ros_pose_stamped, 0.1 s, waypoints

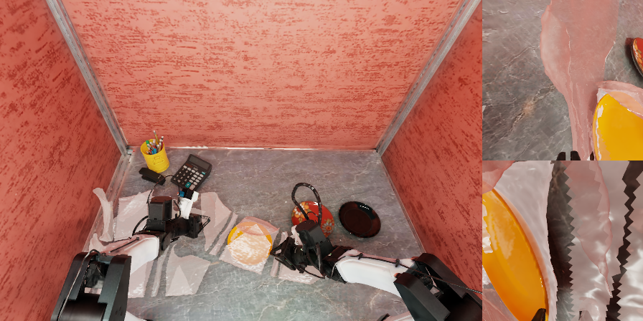R 253 -62 26, 28 62 -73, -33 -66 -68, 23. L 349 169 81, 50 -69 -52, -44 -72 54, 4. Camera -64 66 870, 65 -1 -76, 0 -100 2
right_pose: {position: {x: 0.2530, y: -0.0619, z: 0.0256}, orientation: {x: -0.907, y: 0.210, z: -0.072, w: 0.357}}
right_gripper: {position: 0.0234}
left_pose: {position: {x: 0.3488, y: 0.1686, z: 0.0807}, orientation: {x: 0.864, y: -0.114, z: 0.336, w: 0.357}}
left_gripper: {position: 0.0041}

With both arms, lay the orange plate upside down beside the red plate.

right_pose: {position: {x: 0.2650, y: -0.0480, z: 0.0265}, orientation: {x: -0.902, y: 0.211, z: -0.082, w: 0.367}}
right_gripper: {position: 0.0240}
left_pose: {position: {x: 0.3488, y: 0.1692, z: 0.0799}, orientation: {x: 0.864, y: -0.114, z: 0.335, w: 0.358}}
left_gripper: {position: 0.0000}
